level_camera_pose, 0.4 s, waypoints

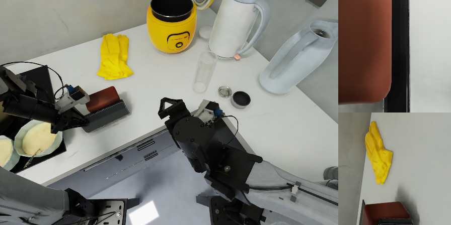R 6 409 212, -38 41 83, 35 89 -28, 92. L -285 491 215, 60 80 7, 45 -26 -85, 13. Camera 549, 1 89 46, 100 -1 0
R502602303462541583535589472092 L429623304560580507545474415013

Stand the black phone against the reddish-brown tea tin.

L429625303560579508547472416000
